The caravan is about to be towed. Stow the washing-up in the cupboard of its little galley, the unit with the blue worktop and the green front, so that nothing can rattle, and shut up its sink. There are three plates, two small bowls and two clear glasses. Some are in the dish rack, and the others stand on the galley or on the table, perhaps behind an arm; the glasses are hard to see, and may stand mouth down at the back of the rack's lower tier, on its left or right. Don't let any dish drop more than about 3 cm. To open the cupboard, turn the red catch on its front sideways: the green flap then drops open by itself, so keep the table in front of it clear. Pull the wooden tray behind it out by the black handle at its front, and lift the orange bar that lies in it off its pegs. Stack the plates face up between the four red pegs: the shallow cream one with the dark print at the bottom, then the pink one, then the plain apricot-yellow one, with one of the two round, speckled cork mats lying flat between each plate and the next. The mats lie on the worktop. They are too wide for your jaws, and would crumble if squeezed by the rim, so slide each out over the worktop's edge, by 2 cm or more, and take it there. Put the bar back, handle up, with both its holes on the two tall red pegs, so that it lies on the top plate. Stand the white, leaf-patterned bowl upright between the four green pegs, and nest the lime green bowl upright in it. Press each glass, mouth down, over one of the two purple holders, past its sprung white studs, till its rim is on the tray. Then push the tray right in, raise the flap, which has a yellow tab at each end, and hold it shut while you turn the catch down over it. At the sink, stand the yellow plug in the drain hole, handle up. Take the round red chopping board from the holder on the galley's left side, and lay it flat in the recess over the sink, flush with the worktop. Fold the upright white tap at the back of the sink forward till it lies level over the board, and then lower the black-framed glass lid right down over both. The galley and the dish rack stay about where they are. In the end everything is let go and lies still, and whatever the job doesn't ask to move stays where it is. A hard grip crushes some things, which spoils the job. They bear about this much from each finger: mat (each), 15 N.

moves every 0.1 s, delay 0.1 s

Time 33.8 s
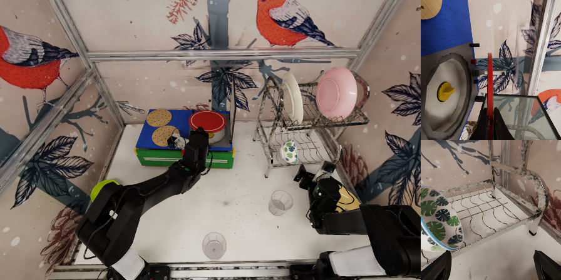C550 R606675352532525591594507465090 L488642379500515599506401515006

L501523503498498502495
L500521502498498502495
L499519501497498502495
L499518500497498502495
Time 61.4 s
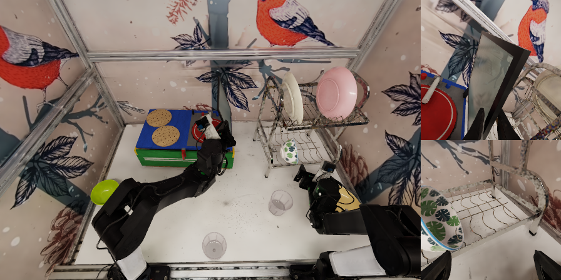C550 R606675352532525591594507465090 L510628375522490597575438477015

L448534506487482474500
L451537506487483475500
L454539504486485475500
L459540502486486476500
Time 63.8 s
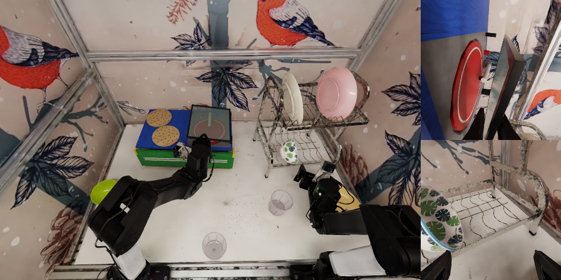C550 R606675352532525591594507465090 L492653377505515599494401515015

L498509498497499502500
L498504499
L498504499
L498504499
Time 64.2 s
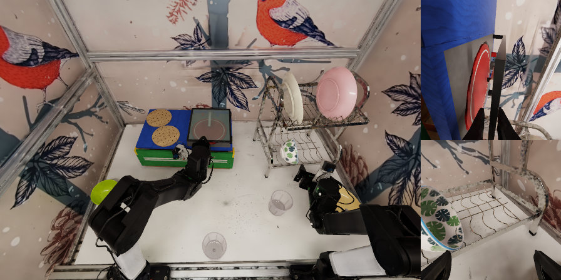C550 R606675352532525591594507465090 L491655377505517598495402517015

L498504499
L498504499
L498504499
L498504499
L498503499
L498503499
L498503499
L498500484499499502500
L497496470500499503500
L497496472499499503500
L501493468500501507521
L505486466503502510521
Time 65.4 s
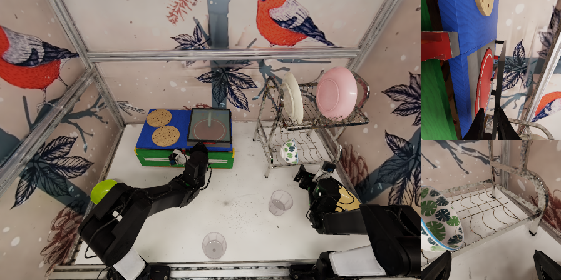C550 R606675352532525591594507465090 L488658370501522598499402522020

L508466476509503505511
L510449486514504506500
L509449493516505510500
L507456490515505516500
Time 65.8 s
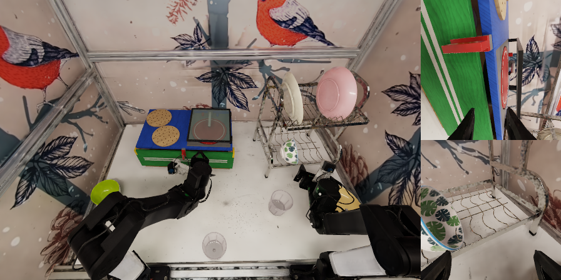C550 R606675352532525591594507465090 L487662360499527596515405527035

L508457488514507518500
L505454489515506518500
L502452489516506518500
L497455489516505519500
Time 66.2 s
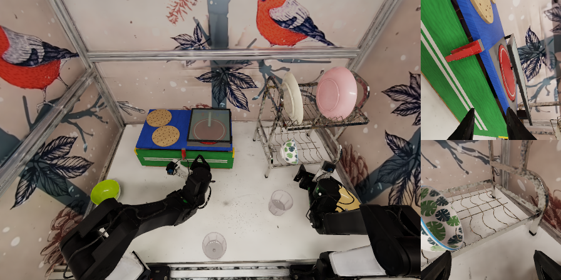C550 R606675352532525591594507465090 L485662355497526597540412525035

L494457489515505519500
L490459492515505518500
L488460494515505518500
L487464499515506518500
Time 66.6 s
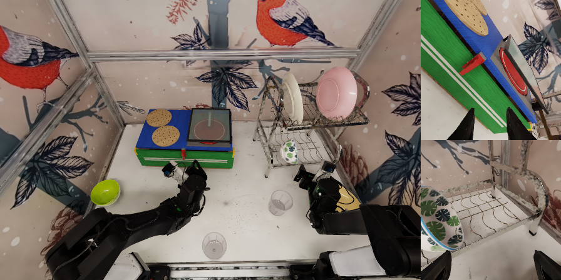C550 R606675352532525591594507465090 L480662349495523597564426521035

L487467504515506518500
L490468510515508518500
L496468513515510517500
L503468515515512517500
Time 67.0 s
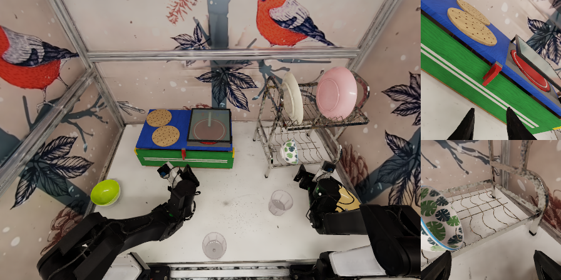C550 R606675352532525591594507465090 L470665348490522597582446521035

L507470517514514518500
L510471518514514519500
L512469519515515518500
L516465516516513511500
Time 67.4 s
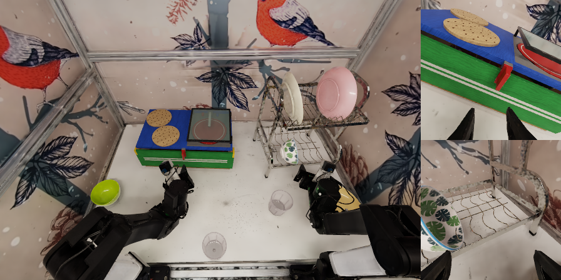C550 R606675352532525591594507465090 L466669350491522597594469515035

L516464516516513510500
L516462516517512508500
L514464516516512509500
L515462514516510504500
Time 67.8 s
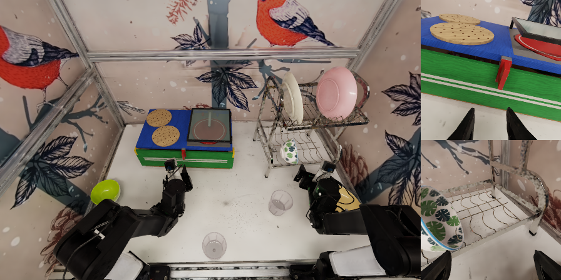C550 R606675352532525591594507465090 L465671353495522597599486509035

L516461513517510504500
L515462514517510504500
L514464516517510506500
L513462515517510505500
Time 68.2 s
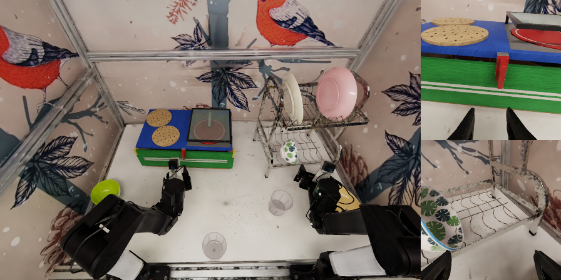C550 R606675352532525591594507465090 L465673354497522598600498504035

L515459513517509501500
L516456512517508497500
L516456511517507495500
L515457511517507494500
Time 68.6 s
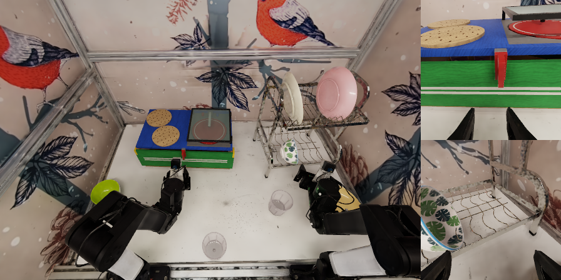C550 R606675352532525591594507465090 L465674355498522598600506501035

L515457511517506493500
L515457511517506493500
L513459510516505493500
L511463509514504493500
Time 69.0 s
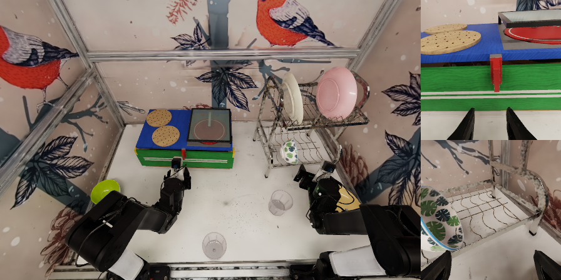C550 R606675352532525591594507465090 L467670356502518598600505497035

L507470506512502494500
L504477503509501495500
L501483502506500497500
L500489501504500498500
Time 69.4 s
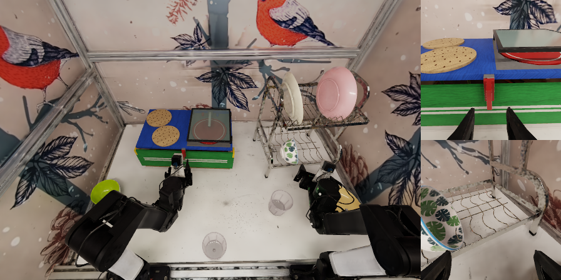C550 R606675352532525591594507465090 L469665358505511599600502495035

L500493500
L500495500
L500497500
L499499499
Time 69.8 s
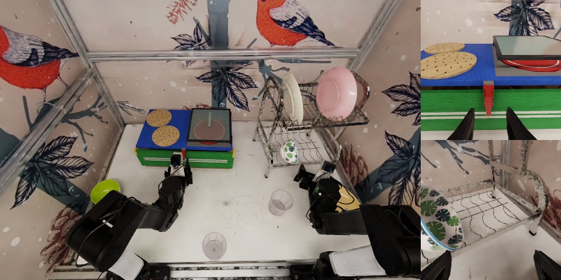C550 R606675352532525591594507465090 L469663358505508600600500495035

hold
hold
L500503500
L500503500
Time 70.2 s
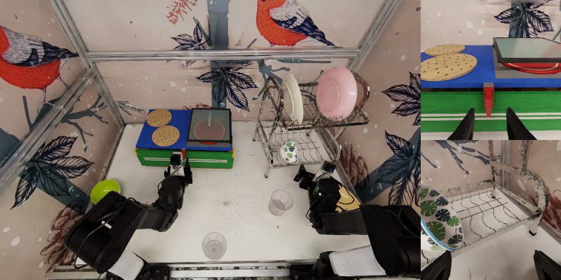C550 R606675352532525591594507465090 L469662358505507600600500495035

L500503500
L500503500
L500503500
L500503500
L500503506
L500503511
L499504515
L499507512
L500509510
L501508509
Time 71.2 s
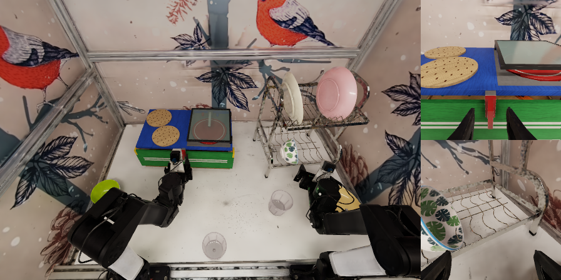C550 R606675352532525591594507465090 L468662362504506600600499496035

L501507510
L500507511
L500508510
L500508508
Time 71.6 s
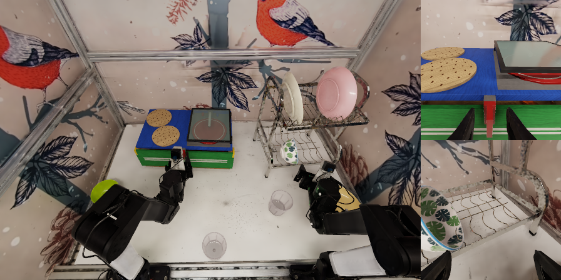C550 R606675352532525591594507465090 L469662364504505600600499496035

L500508504
L500508502
L500508502
L499508502
L499508502
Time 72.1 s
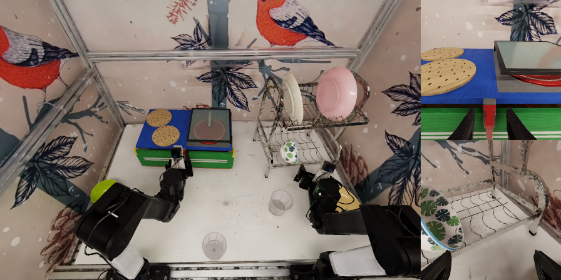C550 R606675352532525591594507465090 L469662365504506600600499496035

L499507502
L500504501
hold
hold
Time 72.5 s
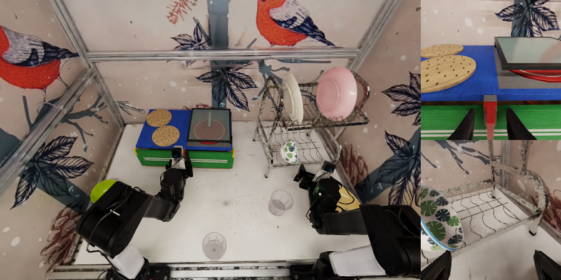C550 R606675352532525591594507465090 L469664366504508600600500496035

L500500500500500500495
L500500500500500500495
L500500500500500500492
L500500500500500500492
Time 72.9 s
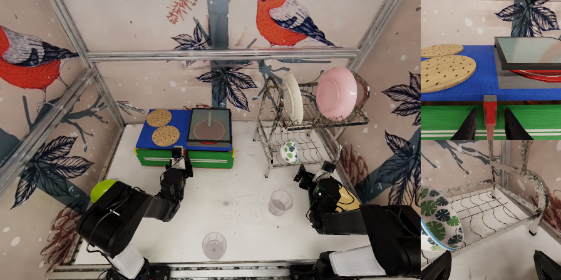C550 R606675352532525591594507465090 L469664366504508600600500496028

L500500500500500500492
L500500500500500500492
L500500500500500500492
L500500500500500500492
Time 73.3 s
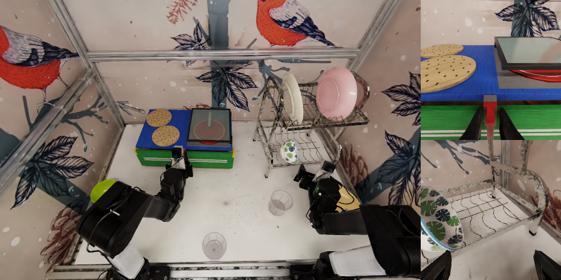C550 R606675352532525591594507465090 L469664366504508600600500496018

L500500500500500500493
L500500500500500500494
L500500500500500500495
L500500500500500500495
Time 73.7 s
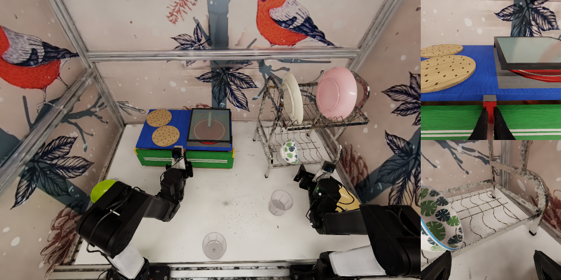C550 R606675352532525591594507465090 L469664366505508600600500495007

L500500500500499500495
L500499500500499500495
L500500500500500500506
L500500500499498481500
L501500500499497461500
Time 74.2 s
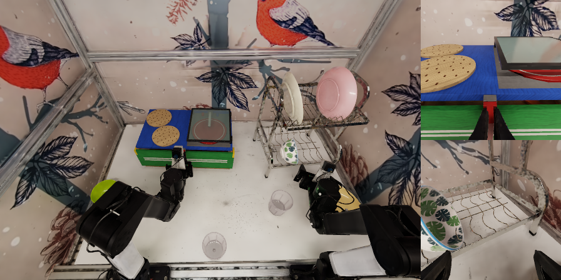C550 R606675352532525591594507465090 L469664366505508600600499496007

L501500500498496445500
L500500500498495436500
L500500500498495431500
L500500500497494429500
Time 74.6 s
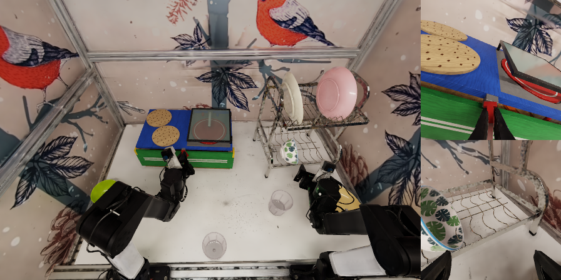C550 R606675352532525591594507465090 L469664366504507600589455499007

L500500500497494428500
L500500500497494427500
L499500500497494427500
L499501500497494427500
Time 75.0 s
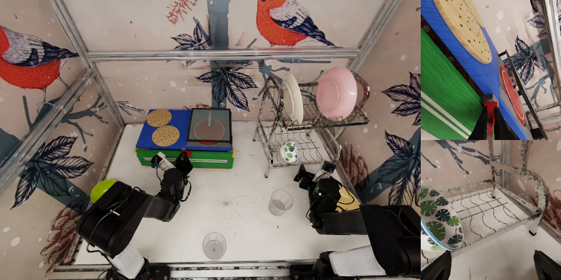C550 R606675352532525591594507465090 L470664366504508600542410505008

L499501500497495447500
L499501500498496467506
L499502500498497482500
L499502500499498490500
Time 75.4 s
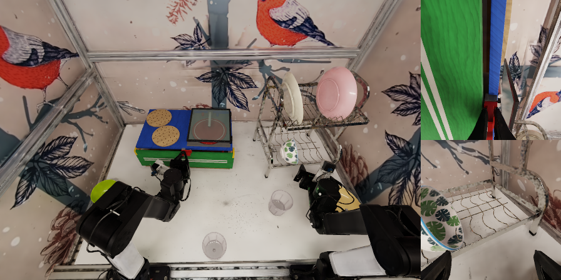C550 R606675352532525591594507465090 L470664366504508600496400508008

L498502501499498494500
L498502501499498496500
L498502500
L498502500
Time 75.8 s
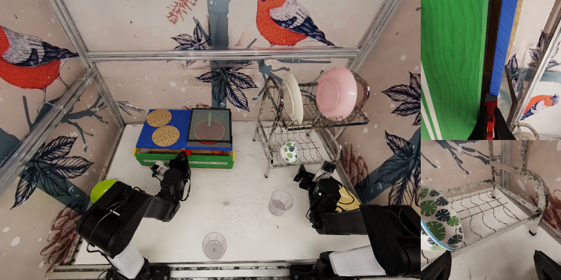C550 R606675352532525591594507465090 L470664366504508600489401508008

L498502501
L498502501
L498502501
L498502500
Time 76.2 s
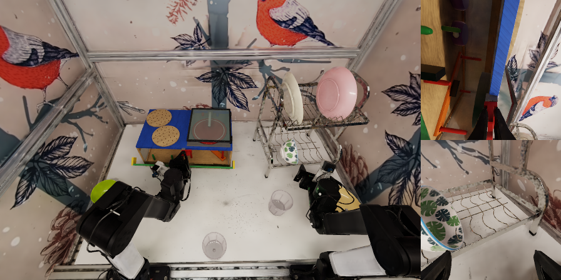C550 R606675352532525591594507465090 L470664366503508600488401508008

L499502500
L499502500
L499502500499500501520
L499502500499500501520
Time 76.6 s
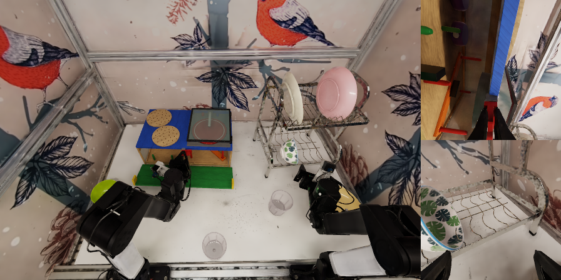C550 R606675352532525591594507465090 L470664366503508600488401509012

L499499501500500501512
L498493501
L498493501503500500500
L498493501503500499500
L498492490503500499500
L497490478503500499500
L495485464
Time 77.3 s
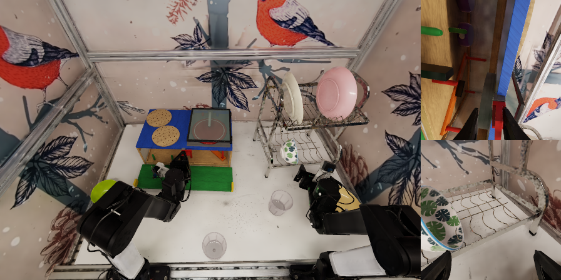C550 R606675352532525591594507465090 L470666365502511599489401511027

L494479455503500499500
L498480466503501499500
L497480470503501499500
L494485469
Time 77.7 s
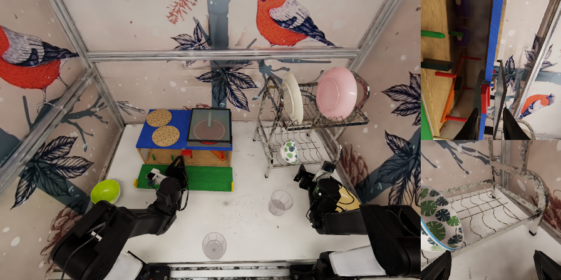C550 R606675352532525591594507465090 L468660355500509600489401509027

L494485461
L494481460
L496492472500503519500
L497505483498504540500
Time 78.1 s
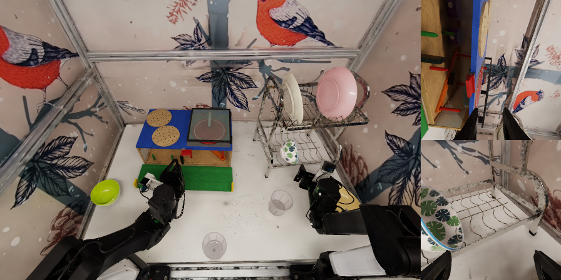C550 R606675352532525591594507465090 L466651345501505600488401505027

L499515492497505557500
L501513493499507565500
L502507493501508568500
L502505494502508570500
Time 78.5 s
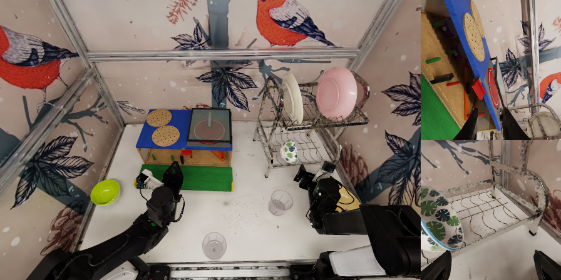C550 R606675352532525591594507465090 L465653344500508600536407508027

L502503494502508571500
L502503494503509571500
L502502494503509571500
L503502494503509571500
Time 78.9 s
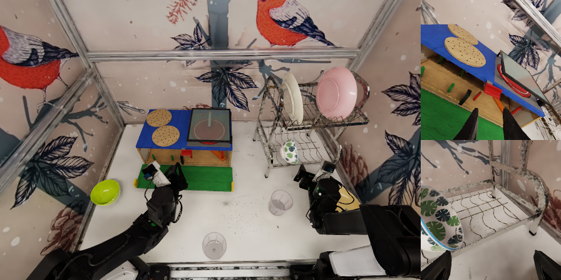C550 R606675352532525591594507465090 L464653344500509600586449504027

L502506495498510552509
L500510496493509533509
L500511497488509517500
L502508500487509508500
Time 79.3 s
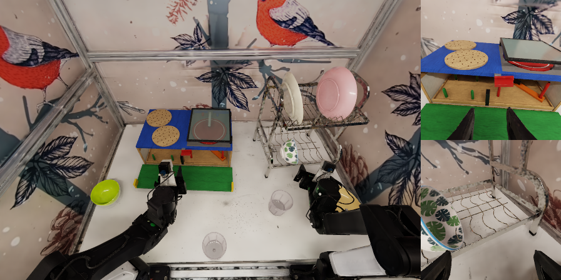C550 R606675352532525591594507465090 L463656343501515599600496500035

L505508500487510504500
L506511499487510502500
L506511497488509501500
L507508497489509499500
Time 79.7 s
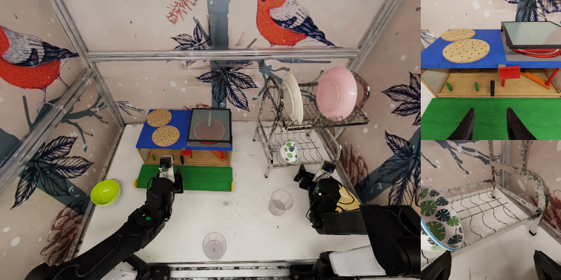C550 R606675352532525591594507465090 L462659344502529596600502497035

L507505498490508498500
L507503498492508497500
L508501498495507497500
L508500497498506496500
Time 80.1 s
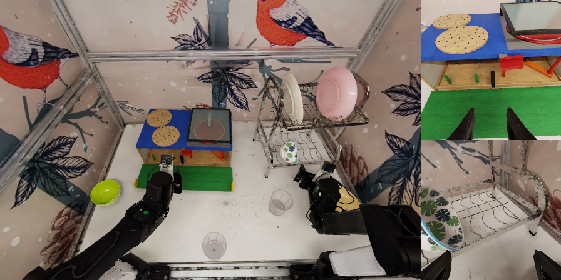C550 R606675352532525591594507465090 L461662344505540591600504493035

L509498498500505496500
L508495500502504496500
L508493500503504496500
L508492501503504496500
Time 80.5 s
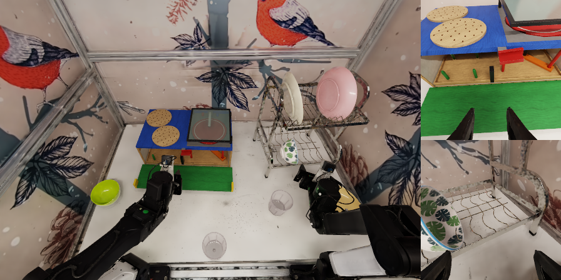C550 R606675352532525591594507465090 L461663344506544590600504491036

L507491501503503496500
L505491501503502496500
L503491501504501497500
L502492502503501498500
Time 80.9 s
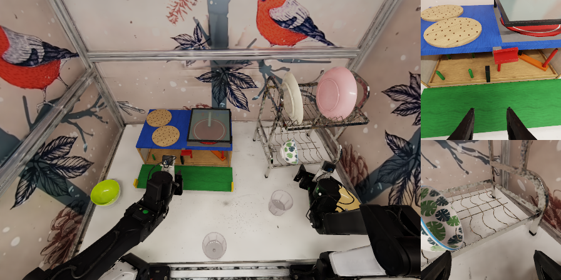C550 R606675352532525591594507465090 L463663344510543590599501488036

L500495501
hold
hold
hold
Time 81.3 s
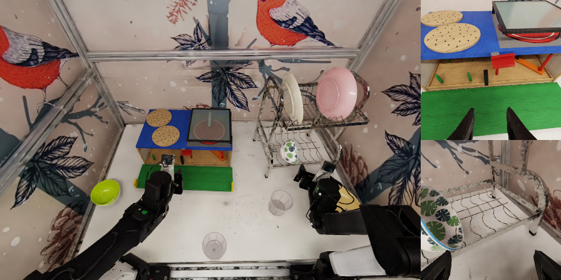C550 R606675352532525591594507465090 L463661344511541590599500488036

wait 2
L500513509
L501524519
L501536526
L502540526
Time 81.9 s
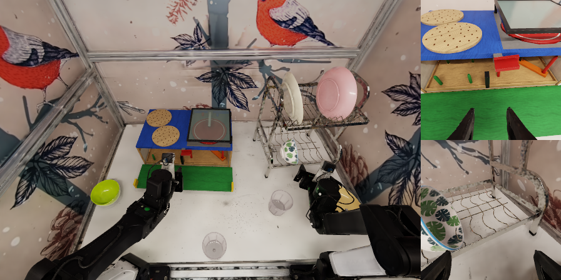C550 R606675352532525591594507465090 L463665348510542590599500489036

L503536526
L504533527504502500500
L504526528504502500500
L504517530505502500500
